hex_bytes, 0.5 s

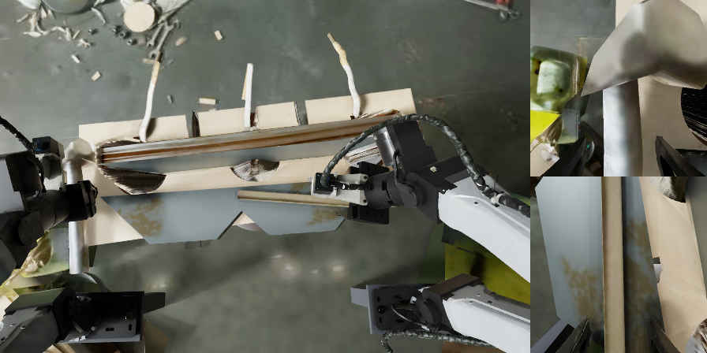R 154 693 140, -44 90 5, 9 -2 100, 52. L -353 699 151, -6 90 43, 99 0 14, 62. Camera 725, 1 97 26, 100 -1 0

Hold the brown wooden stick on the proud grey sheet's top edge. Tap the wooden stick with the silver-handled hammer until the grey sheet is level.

7F08018238087FE7FBE3D7ED8028248007F87FECB5
